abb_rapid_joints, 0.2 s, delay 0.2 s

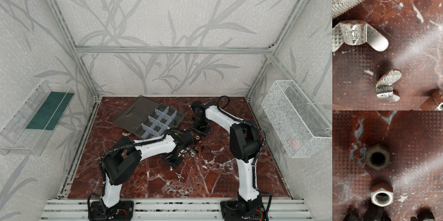R joints 23 124 99 -66 0 56, 379 -144 47, -2 0 -100, -53 -85 1, 40. L joints -54 111 79 -59 0 -16, 205 25 46, -2 2 -100, -61 -79 0, 38. Camera -117 51 886, 63 0 -77, 0 -100 0
T_ROB_R: MoveAbsJ [22.9,124.2,99.1,-65.6,0.0,55.5], vmax, fine, tool0;
T_ROB_R: g_MoveTo 40.3;
T_ROB_L: MoveAbsJ [-54.3,111.1,78.9,-58.9,-0.2,-15.6], vmax, fine, tool0;
T_ROB_L: g_MoveTo 38.3;

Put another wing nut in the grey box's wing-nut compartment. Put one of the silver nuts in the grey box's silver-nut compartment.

T_ROB_R: MoveAbsJ [23.0,126.8,95.5,-58.4,0.0,56.9], vmax, fine, tool0;
T_ROB_R: g_MoveTo 39.6;
T_ROB_L: MoveAbsJ [-54.4,113.0,75.2,-51.8,-0.4,-16.9], vmax, fine, tool0;
T_ROB_L: g_MoveTo 38.6;
